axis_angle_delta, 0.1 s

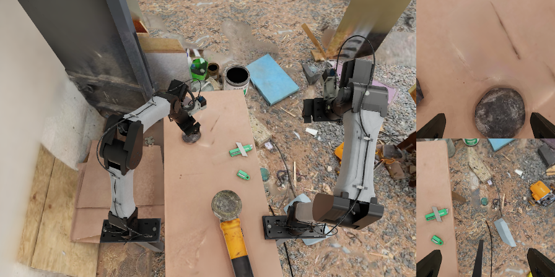R 277 -340 311, 46 0 -89, -1 -100 -1, 92. L 415 78 57, 19 -32 -93, -83 -56 3, 91. Camera -167 -8 967, 49 1 -87, -2 -100 -2

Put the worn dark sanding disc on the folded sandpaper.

right position: 0.0 0.0 0.0
left position: -1.2 0.5 1.2; rotation: -0.30 -0.72 -0.62 3.2; gripper: 9.2
